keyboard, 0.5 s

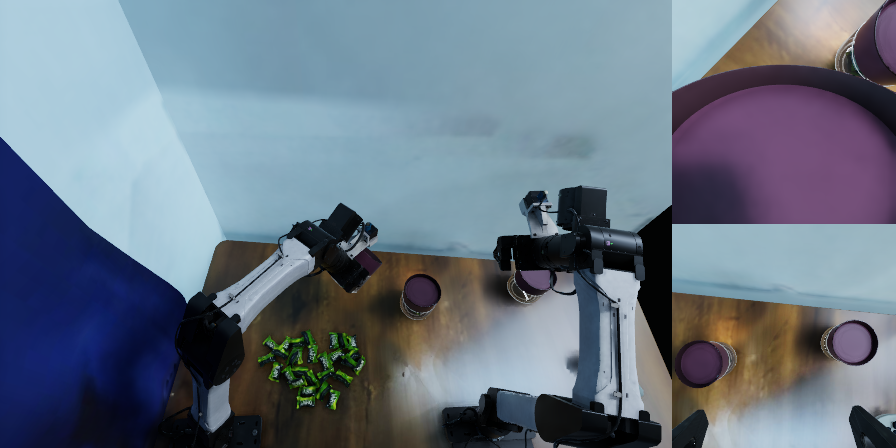R 384 656 384, -1 88 48, 100 0 3, 95. L 36 805 419, 34 92 20, 63 -6 -78, 80. Camera 959, 0 82 57, 100 0 0

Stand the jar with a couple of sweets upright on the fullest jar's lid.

L> d54 r22 s5 i7 e3 l8 x41
